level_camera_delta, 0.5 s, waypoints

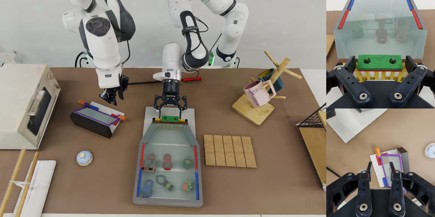R -179 682 524, 0 100 -1, -60 -1 -80, 35. L 40 785 497, -3 50 -87, -100 0 4, 88. Camera 886, 1 82 58, 100 -1 0

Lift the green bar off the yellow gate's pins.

R500500500500500500499 L503500500500500500448
